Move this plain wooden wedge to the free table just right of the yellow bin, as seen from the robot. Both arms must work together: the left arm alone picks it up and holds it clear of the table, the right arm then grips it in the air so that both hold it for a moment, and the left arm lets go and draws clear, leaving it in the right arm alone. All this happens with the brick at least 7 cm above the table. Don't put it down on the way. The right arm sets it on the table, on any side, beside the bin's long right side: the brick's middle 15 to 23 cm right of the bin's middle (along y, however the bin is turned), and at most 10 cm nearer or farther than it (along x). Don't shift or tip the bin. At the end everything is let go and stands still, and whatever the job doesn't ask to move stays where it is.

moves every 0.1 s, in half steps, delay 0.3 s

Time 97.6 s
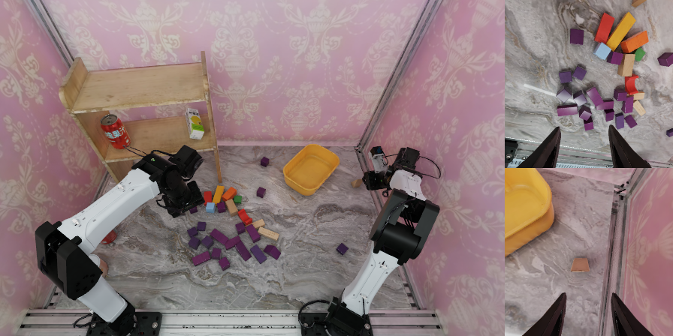C551 R614699400497578562599491515049 L455680353511598517587482546052

R478502483496496504500
R479502484497498506500
R479502484497498506500
R481500485497498506500
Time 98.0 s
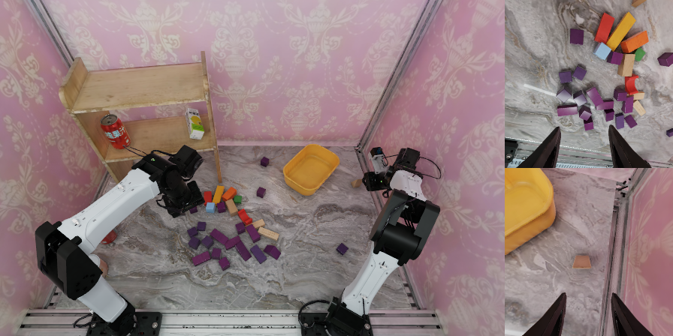C551 R613700399497579561599492515049 L455680353511598517587482546052

R482496487
R482496487
R481496488
R481496488
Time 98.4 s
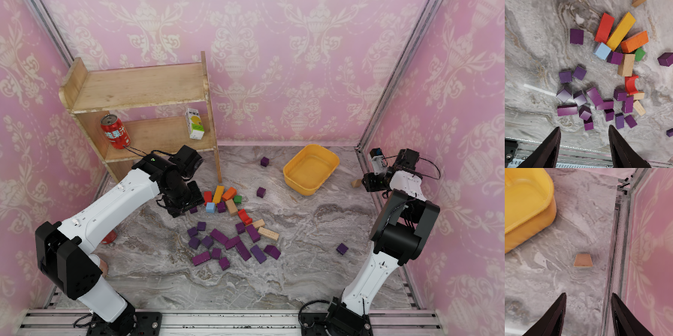C551 R613701398496580560599493515049 L455680353511598517587482546052

R481494488
R482496487
R482496487
R482494487
R481494488
R481496488
R481496488
R482496487
R482496487
R482496487
R481496488
R481496488
R485494489
R487492491
R487490491
R487490491
R487492491
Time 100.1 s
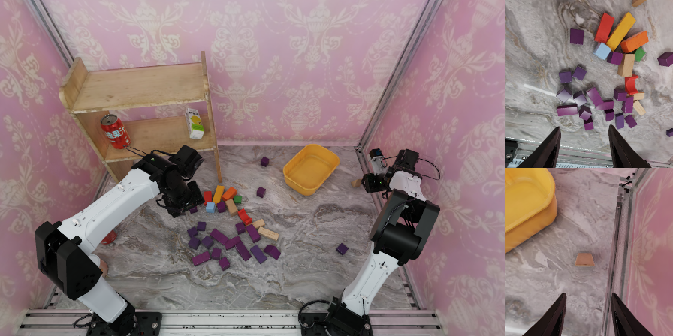C551 R612702398496580560599494516049 L455680353511598517587482546052

R487492491
R487490491
R487490491
R487490491
R487490491
R487490491
R488492492
R491496495
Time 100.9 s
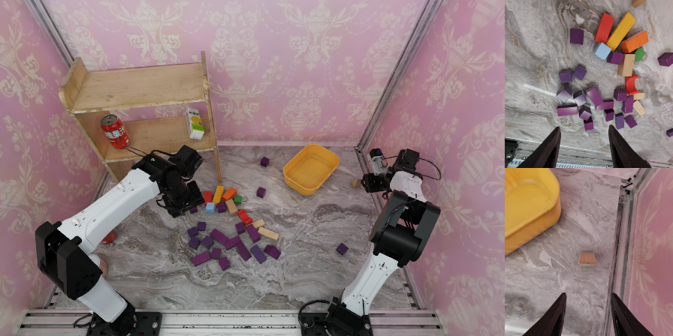C551 R612700397495580560599494516049 L455680353511598517587482546052

done
